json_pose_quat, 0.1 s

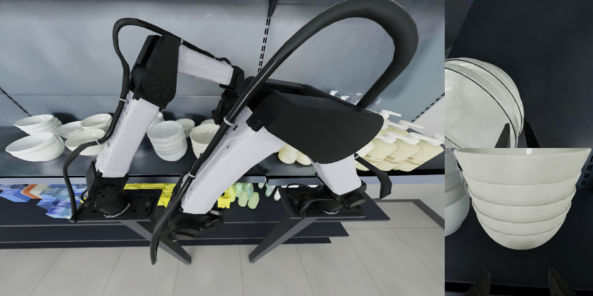R 107 49 41, 97 4 -24, 4 -100 1, 54. L 340 8 59, 23 22 -95, -69 -66 -31, 11. Camera -169 8 394, 74 -2 -67, -2 -100 1
{"right": {"position": [0.107, 0.049, 0.041], "rotation": [0.010, -0.786, -0.018, -0.617], "gripper": 0.054}, "left": {"position": [0.340, 0.008, 0.059], "rotation": [0.146, -0.908, 0.389, -0.062], "gripper": 0.011}}

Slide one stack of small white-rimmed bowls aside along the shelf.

{"right": {"gripper": 0.053}, "left": {"position": [0.339, 0.007, 0.061], "rotation": [0.142, -0.908, 0.388, -0.063], "gripper": 0.002}}
